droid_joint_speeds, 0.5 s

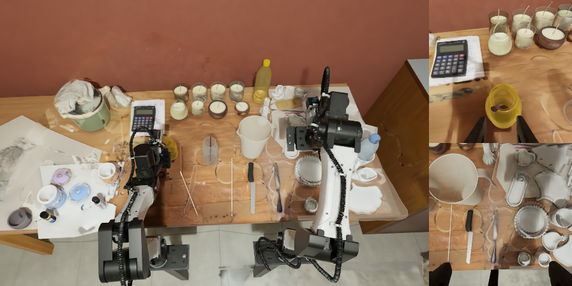R joints -13 76 98 -84 -6 -11, 271 -266 319, 47 -1 -88, -2 -100 0, 94. L joints 2 72 30 13 10 6, 371 206 147, 87 -13 -47, -16 -99 -1, 31. Camera -139 13 1000, 52 0 -85, -4 -100 -2

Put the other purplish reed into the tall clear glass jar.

[0.00, 0.00, 0.00, 0.00, 0.00, 0.00, 0.00, 0.04, 0.13, 0.03, 0.08, 0.11, 0.09, 0.66]
